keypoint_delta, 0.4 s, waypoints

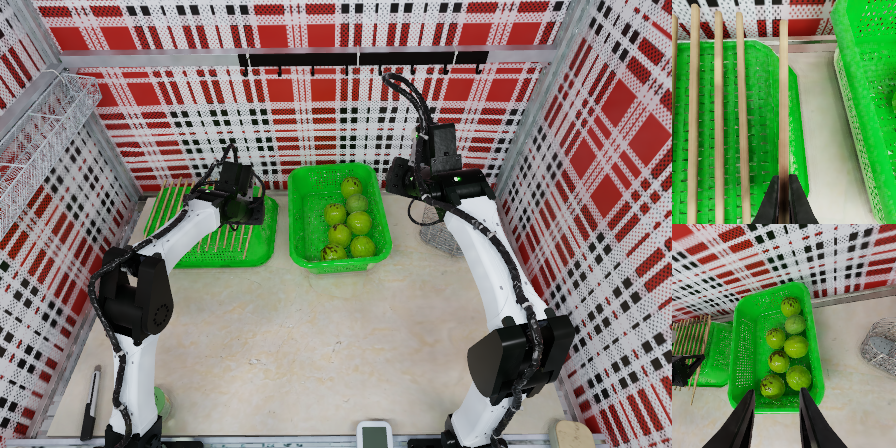R 123 562 591, -26 61 75, 93 36 2, 31. L -228 769 676, 9 79 60, 100 -5 -8, 6. Camera 903, -1 77 64, 100 1 0

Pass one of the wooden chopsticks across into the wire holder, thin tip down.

R471505519441492453420509463 L525453424531435548546428558
